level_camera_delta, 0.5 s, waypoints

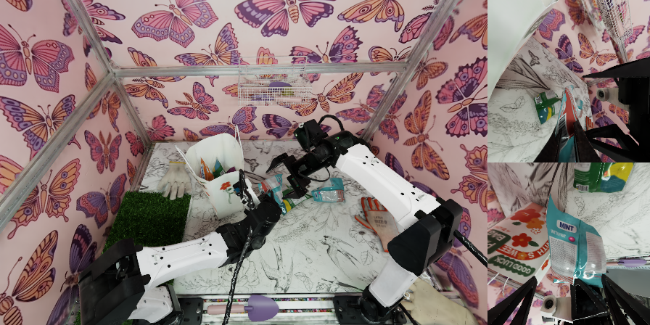R 103 564 375, -61 79 2, 52 42 -75, 94. L 74 583 347, 32 30 90, 66 -75 2, 14. Camera 798, -1 77 64, 100 1 0

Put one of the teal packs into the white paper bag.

R554494498514505499499 L450405486488494510497
